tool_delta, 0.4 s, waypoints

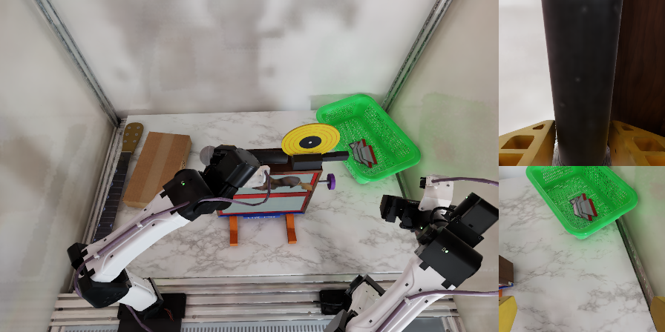R 380 644 286, 13 65 75, 98 1 -18, 92. L -63 621 405, 3 54 84, -6 84 -54, 33. Camera 986, -1 85 52, 100 1 0

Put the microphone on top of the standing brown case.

R500500500500500500501 L501500500484499500487
